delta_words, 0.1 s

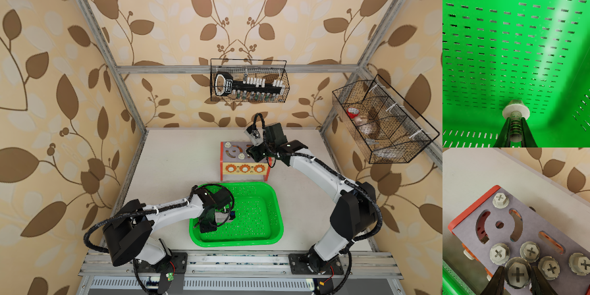R 126 666 528, -45 70 55, 77 0 63, 30. L -66 836 250, -1 100 0, 16 0 -99, 12. Camera 875, -1 77 63, 100 1 0

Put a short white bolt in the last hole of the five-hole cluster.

R right 1 down 13 near 3 tipnear 1 close 30 L right 0 tipaway 0 close 12
